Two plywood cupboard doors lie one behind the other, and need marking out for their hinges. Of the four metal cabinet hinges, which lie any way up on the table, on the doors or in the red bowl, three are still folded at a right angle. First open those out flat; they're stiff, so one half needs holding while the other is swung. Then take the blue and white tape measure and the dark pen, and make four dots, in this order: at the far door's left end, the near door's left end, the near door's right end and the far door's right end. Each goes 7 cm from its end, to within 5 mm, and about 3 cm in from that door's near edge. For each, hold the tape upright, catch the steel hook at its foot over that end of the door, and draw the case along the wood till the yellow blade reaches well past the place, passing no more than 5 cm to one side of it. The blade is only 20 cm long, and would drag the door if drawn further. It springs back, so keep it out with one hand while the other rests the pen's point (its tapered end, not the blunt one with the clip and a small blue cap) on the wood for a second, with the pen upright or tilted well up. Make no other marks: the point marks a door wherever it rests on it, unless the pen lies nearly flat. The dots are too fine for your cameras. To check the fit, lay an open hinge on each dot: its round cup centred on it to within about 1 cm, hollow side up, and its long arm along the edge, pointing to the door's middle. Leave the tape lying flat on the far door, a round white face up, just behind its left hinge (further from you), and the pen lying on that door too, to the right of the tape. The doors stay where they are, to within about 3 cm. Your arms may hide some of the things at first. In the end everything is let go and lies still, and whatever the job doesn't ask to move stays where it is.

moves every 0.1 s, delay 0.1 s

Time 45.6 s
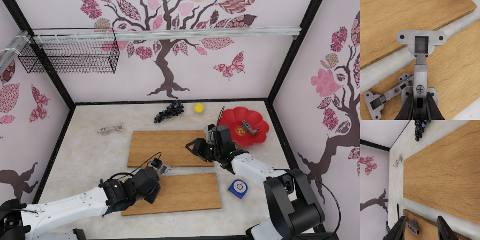C551 R507695371433557547564577498041 L473702334530578554585505447016

R537510514495517486500 L530496508500517497490
R538511513494517486500 L531495508500517497490
R542512513494519485500 L532496507500519498490
R535510512495516487500 L528496508500515497490
R538511514495518486500 L528497508500516498490
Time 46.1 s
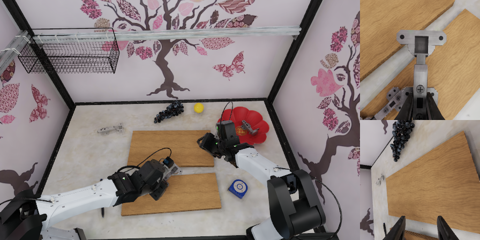C551 R519696378451568556573566483041 L481703336537581546573505432016

R542514514493519485500 L529497507499518498490
R536515511493517487500 L526497507499515498490
R540518512492519486500 L526498506499516498490
R543520512491520485500 L526501504498518500490
R536519509492518488500 L522501504498515499490
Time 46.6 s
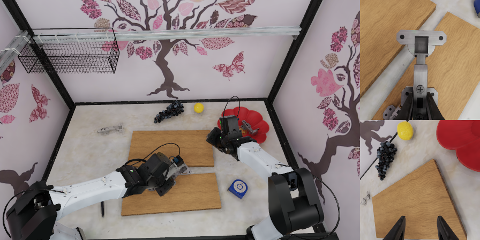C551 R532695385474574562578554468041 L489703338544582537558506419016

R541518511492520486500 L524501504497517500490
R544518511492521485500 L524502503497518500490
R537516509493518488500 L522501503497515499490
R542516509493520486500 L523503503497517500490
R545517508492521485500 L523504502496519501490
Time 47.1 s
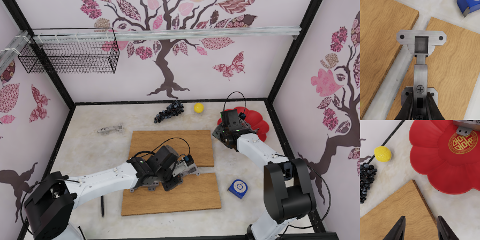C551 R544697391497579561577541451041 L496703340547584527541506409016

R538516507493518487500 L520503503496515500490
R542516508493520486500 L521504501496516500490
R546517507492522484500 L521505499495518501490
R538515506493519487500 L519505500496515500490
R542515506493520486500 L518510500496515500490
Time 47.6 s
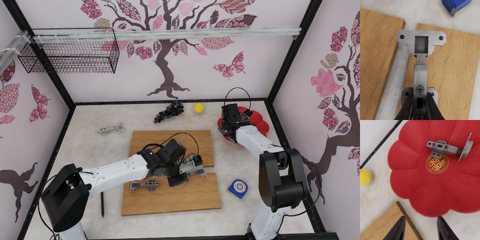C551 R556699397519580557572528436041 L504704342548586517523506403016

R546516504492522484500 L515515498495515500490
R538514503494519486500 L514513499495512500490
R539515502493519486500 L512517500495509499490
R538515499493518486500 L508518498496506498490
R537513502493518486500 L509519499496505497490
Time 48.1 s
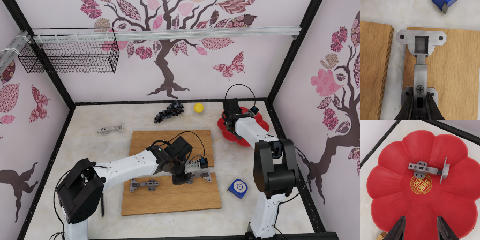C551 R567700403539578549562517423041 L507708343547588509510505401016

R531513498494515489500 L509516500497504497490
R527513494494514490500 L508516500497503496490
R524513494494512490500 L507515500497502496490
R524513496494512491500 L507516500497502496490
R522514495494511491500 L505517499496502497490
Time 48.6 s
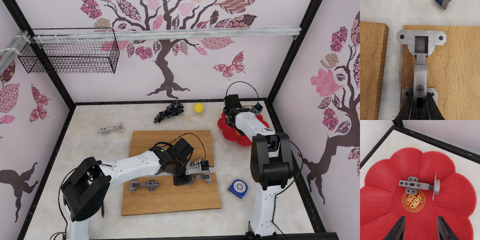C551 R574701406551575542553511416041 L508711343547588508507505400016

R521513493494510492500 L504518498496501497490
R518513492495509492500 L503516497496501497490
R517512493495509493500 L503515498496501497490
R517513494495509493500 L504515498496501497490
R517513495495509493500 L504515498496501497490
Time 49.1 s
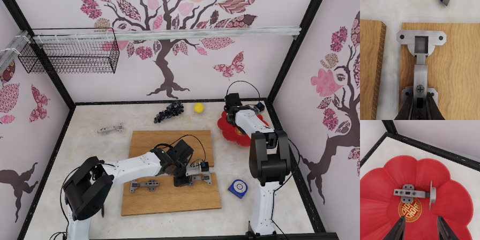C551 R578701407557573538549507413041 L509714343547588508506505400016

R515513493495508493500 L503514498496501497490
R512513491495506494500 L503512497496501497490
R510513490495506495500 L503510497496501497490
R510512491495505495500 L503510497496501497490
R509512491495505496500 L503510497496501497490
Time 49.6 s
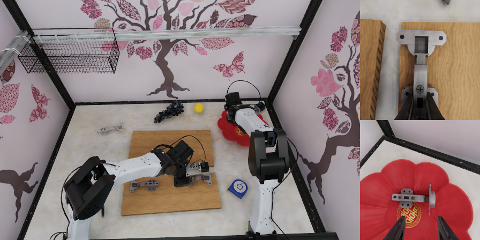C551 R580701408560572536546506412041 L509715343548588508506505400016

R509512492495505496500 L502509498496501498490
R508511493496504496500 L501506499497500499490
R506507494497503497500 L502501500
R503502497
R501500498
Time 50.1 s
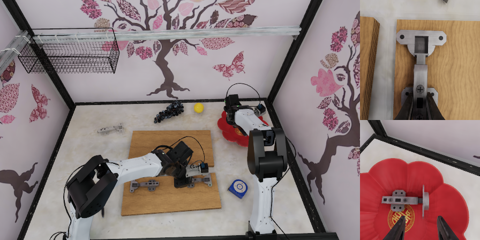C551 R582704406563571531543501410041 L509718343549587504506502400016

hold
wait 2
R500503501
R500505501501500499500
R502510501502500497500 L500499500500500500529
R504515501503500494500 L500499500500500500529
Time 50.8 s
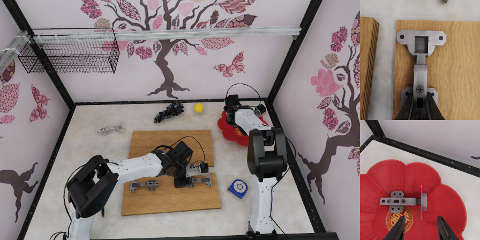C551 R583704406565570530542500409041 L509718343550587504506501400018

R506521500502500492500 L500498500500500500523
R508524501503500491500 L499497500
R510522504503500492500 L495489500
R512519506503500493500 L492482499
R511513509503499495500 L488468499
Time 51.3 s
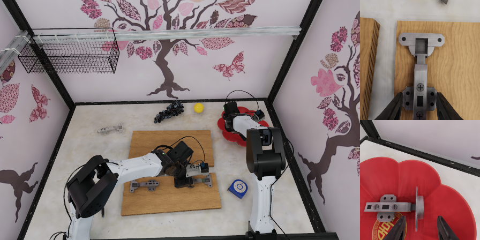C551 R585712405571564531541499409041 L509718343549587504506501400043

R512510508503499497500 L485454499499500500500
R509507504 L488457500
R505506502 L489457499
R502506501 L488463495499501500500
R500505500 L489470494
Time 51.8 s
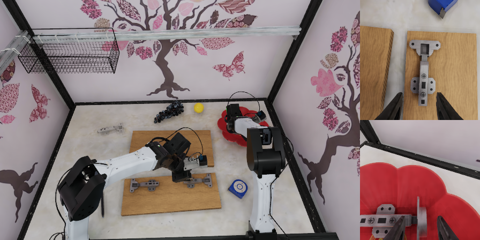C551 R589714408573561533540501408041 L508706344551586504507501400043

R500506499 L491472496498501499500
R500506498 L494475498
R500506498 L495479498498501498500
R500505498 L497480498498502498500
R500503500 L499481498498502497500
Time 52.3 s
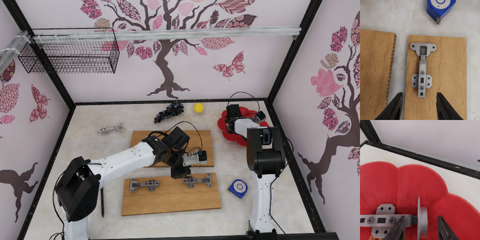C551 R589715408573560533541501409041 L507699344552586502508498400043

R500501500499500500460 L499482499498502497500
R500500500500500500460 L499485499497501498500
R500499500500500500480 L499486499497501498500
R500499500500500500490 L500488499497501499500
R500495500500500500490 L499492499496501499500
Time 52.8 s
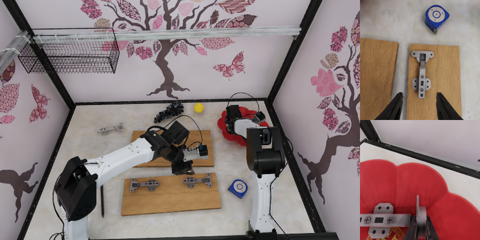C551 R589716408573560533541500409011 L509693345556583501507496400043

R500491500500500500490 L499494499495501499500
R500479500 L499496500495501500500
R500466500 L499496500495500500500
R498452498500499501490 L499496499495500500500
R496439497502498501490 L499496498495500500500
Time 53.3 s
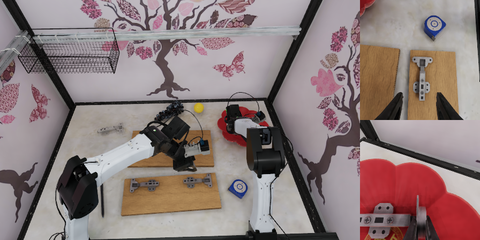C551 R589715407573561531541497409011 L511688347559581498506494400043

R496439500504498501490 L498498499495500500500
R488439495506493503490 L498498499495500500500
R482445489505489504490 L498498499495500500500
R474457478503484506490 L499496500495500500500
R465466474503480507490 L500495500495500500500
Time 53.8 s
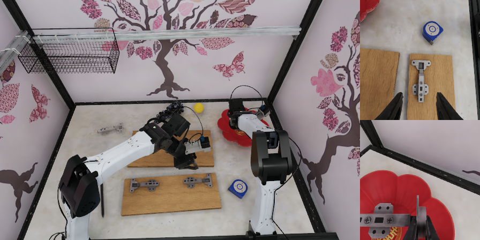C551 R588701402571562533546495411011 L512686347561579496505491401043

R466475482503481507490 L499498499496500500500
R464477484504480508490 L498499498496500500500
R463478485505479509490 L498499498495500500500
R467479485505481509490 L498498499496500500500
R464476485506479509490 L499497501496500500500
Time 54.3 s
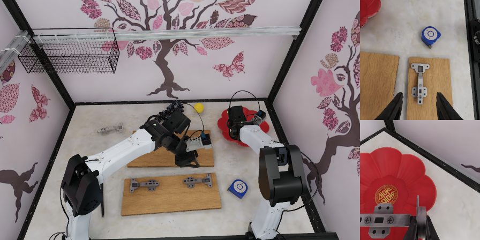C551 R579698389559568543564493423011 L514683348563577494505489401043

R462475485507478510490 L499497500495500500500
R467479488506482508490 L498499499496500501500
R465479486505481509490 L498499499495500501500
R463480484505479509490 L498499498495500501500
R465483482504481509490 L499499499496500500500
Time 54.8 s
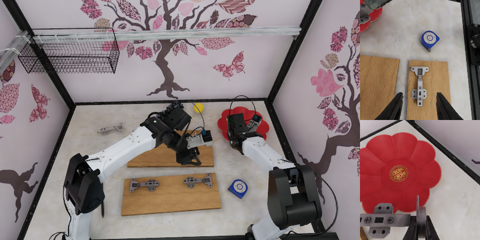C551 R569695381544572553579497438011 L515681349565576493504487401043

R462480480504479509490 L498499499496500500500
R461480479504478510490 L498499499495500500500
R464484479503480509490 L498498500496500500500
R463485475502479509490 L498499500496500500500
R461485474501478509490 L497500499496500501500
